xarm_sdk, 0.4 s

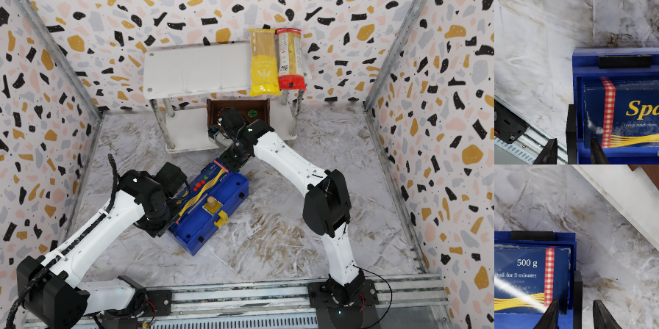R 395 14 145, 27 29 -92, 74 -67 0, 32. L 188 206 145, 6 6 -100, 74 -67 0, 30. Camera -121 -12 949, 53 -3 -85, -5 -100 0
right.set_servo_cartesian([395.1, 14.0, 144.7, 179.9, -23.3, 48.0])
right.set_gripper_position(285)
left.set_servo_cartesian([187.8, 205.7, 145.2, 179.8, -4.9, 47.6])
left.set_gripper_position(268)

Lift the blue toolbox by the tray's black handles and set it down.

right.set_servo_cartesian([395.7, 13.6, 145.7, 179.5, -23.5, 48.1])
right.set_gripper_position(0)
left.set_servo_cartesian([186.9, 205.8, 145.4, 180.1, -4.6, 47.6])
left.set_gripper_position(0)
